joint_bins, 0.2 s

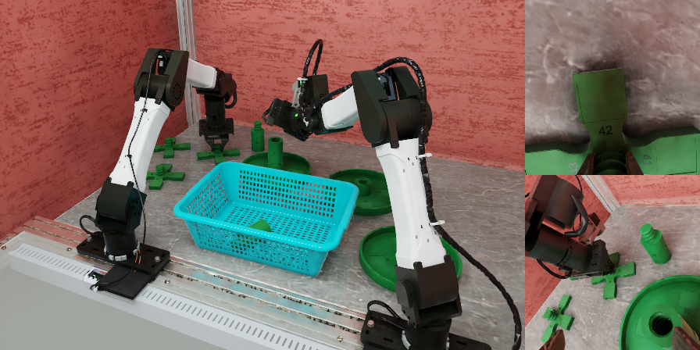R joints 41 123 88 15 -15 30, 445 132 176, 52 78 -34, 57 -61 -54, 75. L joints 3 135 110 -50 -7 -25, 514 355 27, 24 13 -96, 48 -88 0, 23. Camera -559 -265 618, 80 35 -49, 40 -92 -1

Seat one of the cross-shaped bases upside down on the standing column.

128 128 128 128 128 128 200 128 124 132 121 129 127 0
